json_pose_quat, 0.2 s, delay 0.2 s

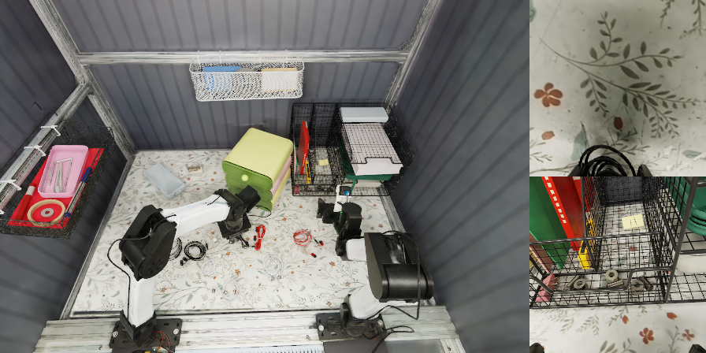R 389 -312 89, 93 1 -37, -3 -99 -10, 90. L 308 51 31, 16 6 -99, 38 -93 0, 30. Camera -115 -48 877, 63 -2 -78, -3 -100 0
{"right": {"position": [0.389, -0.312, 0.089], "rotation": [0.033, -0.827, 0.043, -0.559], "gripper": 0.090}, "left": {"position": [0.308, 0.051, 0.031], "rotation": [0.014, -0.978, -0.192, -0.083], "gripper": 0.030}}

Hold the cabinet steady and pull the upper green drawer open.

{"left": {"position": [0.306, 0.053, 0.058], "rotation": [0.014, -0.978, -0.192, -0.084], "gripper": 0.023}}
